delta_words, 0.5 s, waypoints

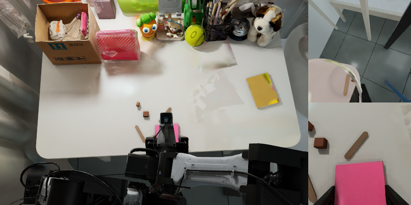R -3 835 150, 0 79 62, 100 1 0, 70. L 26 931 42, 46 78 42, 45 20 -87, 5. Camera 851, -5 95 30, 100 5 0

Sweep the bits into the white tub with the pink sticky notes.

R left 22 up 55 near 18 tipnear 14 close 7 L right 0 tipnear 1 close 5
